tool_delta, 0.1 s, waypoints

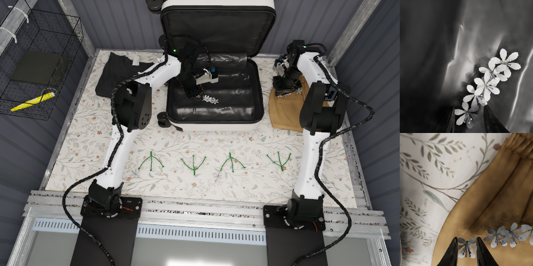R 336 819 625, -7 99 12, 98 4 20, 22. L -1 820 611, 39 92 4, 31 -9 -94, 34. Camera 862, 0 88 47, 100 0 0

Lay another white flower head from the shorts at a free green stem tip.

R506503491499504499497 L495501507500498499501
